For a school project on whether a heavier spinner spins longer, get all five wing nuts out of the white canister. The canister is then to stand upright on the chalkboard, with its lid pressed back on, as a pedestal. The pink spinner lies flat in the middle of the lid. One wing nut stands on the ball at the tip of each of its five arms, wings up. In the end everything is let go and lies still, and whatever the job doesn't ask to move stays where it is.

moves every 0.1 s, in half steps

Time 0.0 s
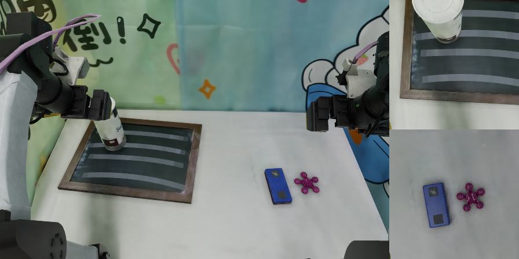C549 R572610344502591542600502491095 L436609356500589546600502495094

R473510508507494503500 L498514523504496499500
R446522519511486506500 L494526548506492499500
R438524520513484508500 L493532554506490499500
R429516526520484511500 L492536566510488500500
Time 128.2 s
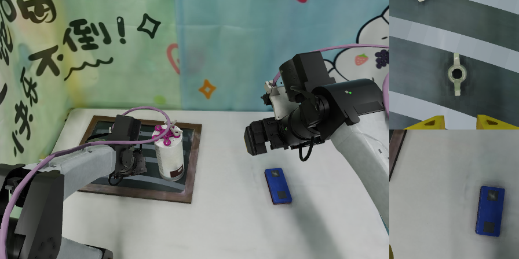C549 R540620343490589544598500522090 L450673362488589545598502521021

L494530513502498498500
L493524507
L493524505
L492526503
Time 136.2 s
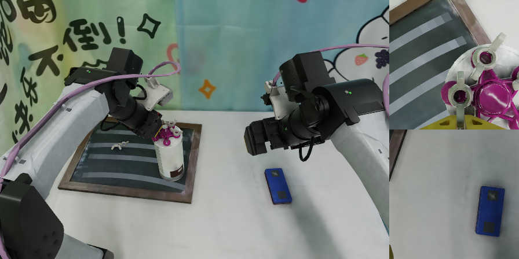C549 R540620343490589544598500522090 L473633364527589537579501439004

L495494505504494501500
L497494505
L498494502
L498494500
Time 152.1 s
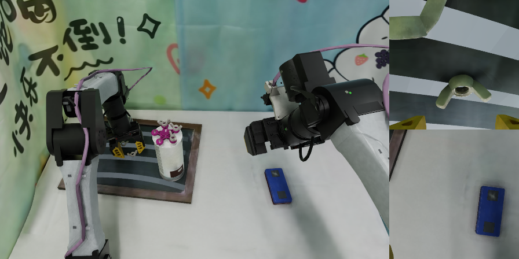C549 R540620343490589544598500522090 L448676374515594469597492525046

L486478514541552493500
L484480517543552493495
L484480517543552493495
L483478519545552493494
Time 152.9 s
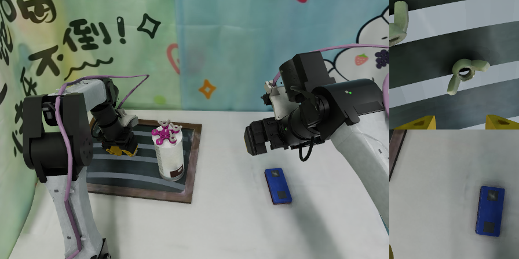C549 R540620343490589544598500522090 L445675373516598490596482476032

L491480520547554488494
L494480523547554488494
L495480521549554488494
L497480521549554488494
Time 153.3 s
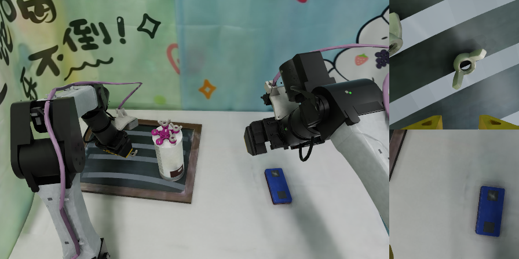C549 R540620343490589544598500522090 L443674372521598500587482453023

L497480519549554488500
L497480521549554488500
L497480521549554488500
L499480518549556488500
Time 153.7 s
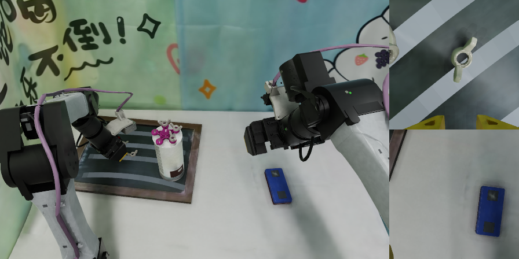C549 R540620343490589544598500522090 L441674372528596509573486433021

L501480516549556488500
L501480516549556490500
L500480514549556490500
L505478515541542491500
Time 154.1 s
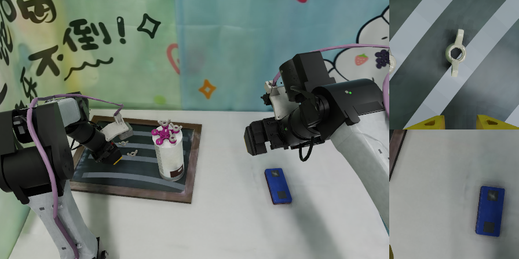C549 R540620343490589544598500522090 L439675372535592516555493417021

L509476517532528495500
L511476516526518496500
L510478515520512497500
L510478513518508497500
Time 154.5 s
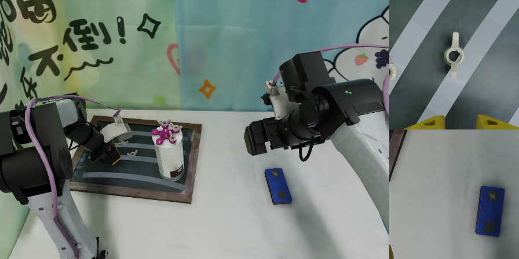C549 R540620343490589544598500522090 L440674372538591518548497413021

L508480513518506497500
L508482511514504498500
L505488507510504498500
L503496504
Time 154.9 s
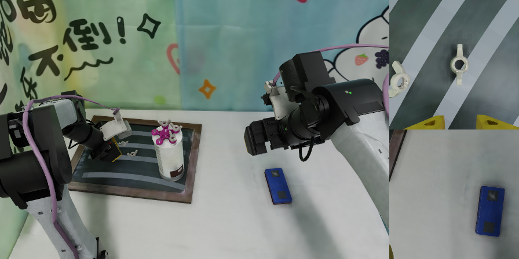C549 R540620343490589544598500522090 L440672374539589523546503411021

hold
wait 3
L509514505498502500500
L515524508
L518532511498504500500
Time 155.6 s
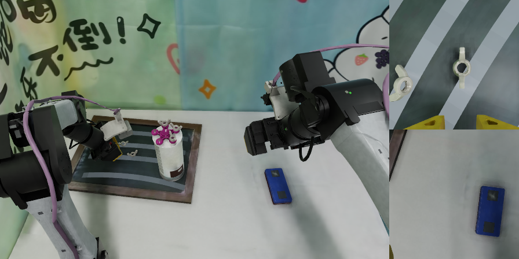C549 R540620343490589544598500522090 L441672375540589524545504411021

L520538509496506501500
L515536508494504499500
L513536504494502499500
L511534504
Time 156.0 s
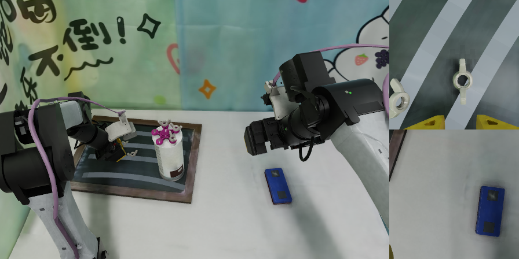C549 R540620343490589544598500522090 L443675376540588524543505410021

L513534504
L515536504494500499500
L514536502494498499500
L510530500494498499500
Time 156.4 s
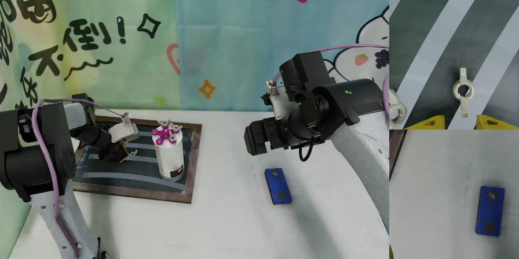C549 R540620343490589544598500522090 L445677377540588524542506409021

L506524499494498499500
L504520499492498499500
L504522497492498499500
L504520497492498499500
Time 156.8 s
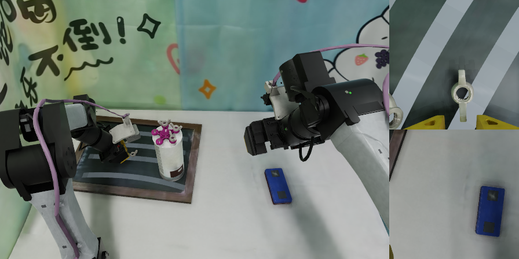C549 R540620343490589544598500522090 L445678377541588523542504409021

L504516499494498501500
L502506502
hold
L496500503
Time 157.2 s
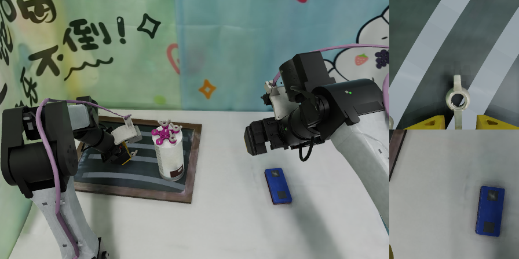C549 R540620343490589544598500522090 L446680376541589521542502409021

L494500503
L494500503
L494500503
L494500503
L496498503
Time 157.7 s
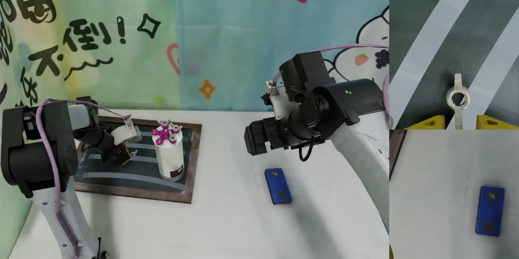C549 R540620343490589544598500522090 L446680376541589521543502410021

L496498503
hold
hold
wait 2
L500500500500500500495
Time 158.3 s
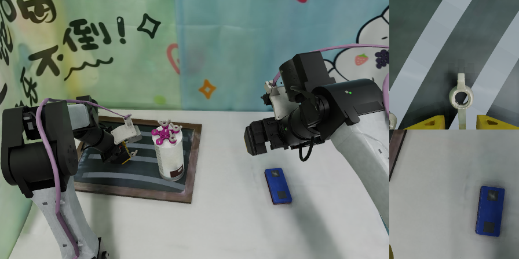C549 R540620343490589544598500522090 L445680377540589522543503410020

L500500500500500500495
L502500500500500500494
L500500500500500500494
L500500500500500500495
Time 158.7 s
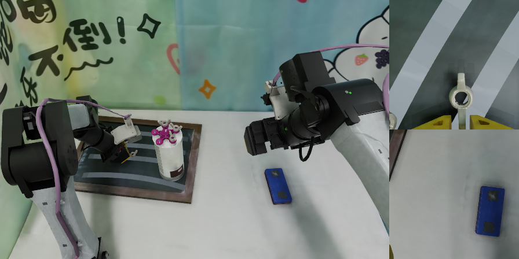C549 R540620343490589544598500522090 L445680377540589522543503410011

L500500500500500500495
L500500500500500500495
L500500500500500500495
hold
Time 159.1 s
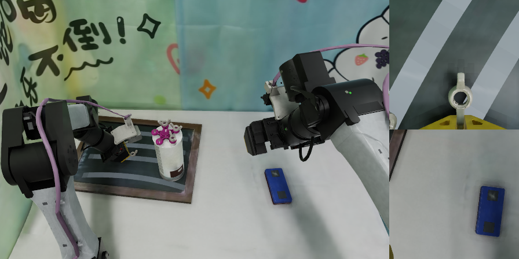C549 R540620343490589544598500522090 L445680377540589522543503410004

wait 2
L500500500500500500507
L502468498
L503438495
L512400488500498498500
L519370479502496500500
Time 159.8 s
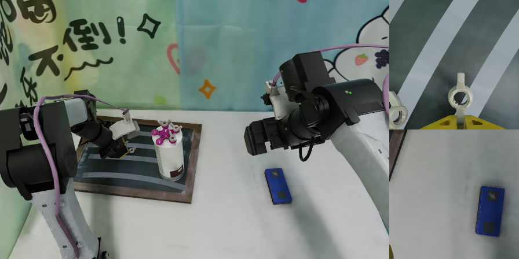C549 R540620343490589544598500522090 L445675377540589521543502410004

L531358465502494500500
L539362455500494498500
L544374444493494497500
L545382440491492497500
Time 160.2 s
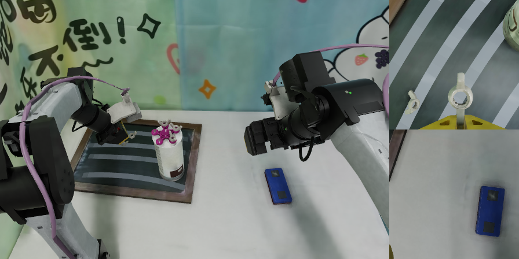C549 R540620343490589544598500522090 L451651373539588525544506411004

L548386435491492497500
L551386429491492497500
L553388427494490499500
L555392424494490499500
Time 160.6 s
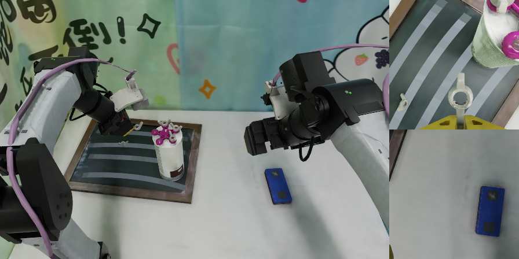C549 R540620343490589544598500522090 L459633365539588525546505411004

L537428441494490499500
L516462461494492499500
L500490478492492499500
L498498486494494501500
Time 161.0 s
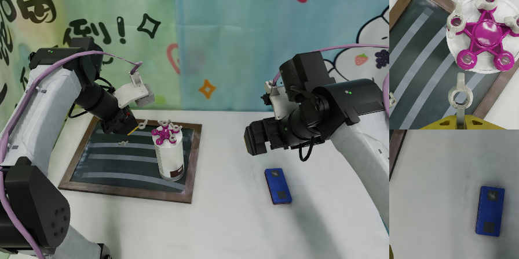C549 R540620343490589544598500522090 L463627360539589524548502412004

L499496492
L499496496
L500494498
L500494498
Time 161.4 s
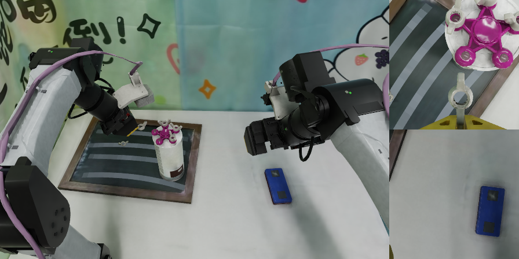C549 R540620343490589544598500522090 L463627359539589523549501413004

L500494498
L500494500
L500494500
L500494500
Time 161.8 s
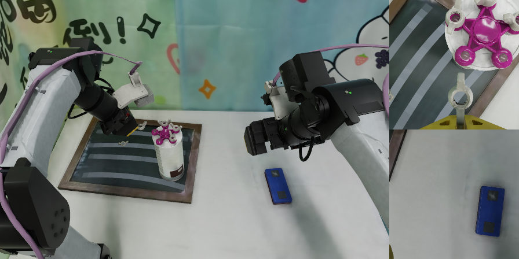C549 R540620343490589544598500522090 L463627359539589523550501413004

hold
hold
hold
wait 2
L517502507
